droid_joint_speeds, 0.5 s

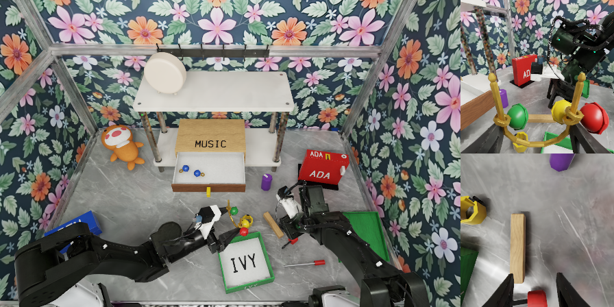R joints 8 67 33 -27 -11 -19, 263 -241 66, 43 24 -87, 49 -87 0, 45. L joints -58 90 24 66 2 0, 211 -54 187, 48 -88 -1, -88 -48 0, 68. Camera -130 -44 883, 64 -1 -76, 0 -100 1

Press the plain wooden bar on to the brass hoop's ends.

[0.31, 0.13, -0.12, 0.38, 0.21, 0.34, 0.59, 0.00, 0.00, 0.00, 0.00, 0.00, 0.00, 0.39]
